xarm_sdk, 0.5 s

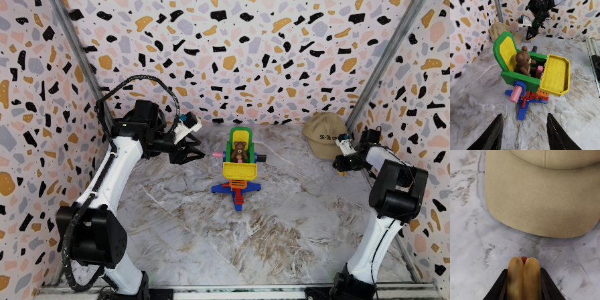R 491 -447 41, 48 9 -87, 18 -98 0, 32. L 358 129 294, 22 -85 -48, -96 -27 3, 47. Camera -139 70 867, 65 -3 -76, -2 -100 3
right.set_servo_cartesian([491.1, -446.6, 41.0, -180.0, -29.4, 10.5])
right.set_gripper_position(293)
left.set_servo_cartesian([358.1, 128.7, 294.3, 176.4, -61.1, -71.2])
left.set_gripper_position(436)

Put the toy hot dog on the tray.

right.set_servo_cartesian([490.1, -372.2, 179.4, -180.7, -33.6, 22.0])
right.set_gripper_position(193)
left.set_servo_cartesian([358.2, 128.8, 294.5, 176.3, -61.2, -71.2])
left.set_gripper_position(440)
